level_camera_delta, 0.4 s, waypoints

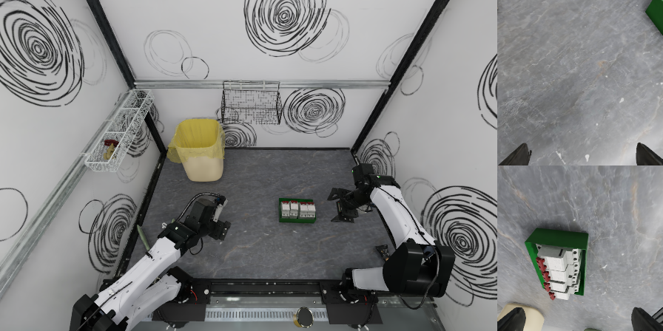R 335 731 391, -32 93 17, -5 16 -99, 81. L -113 753 352, 32 77 55, 87 -1 -49, 81. Camera 888, 0 76 65, 100 0 0

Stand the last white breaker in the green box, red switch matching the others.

done
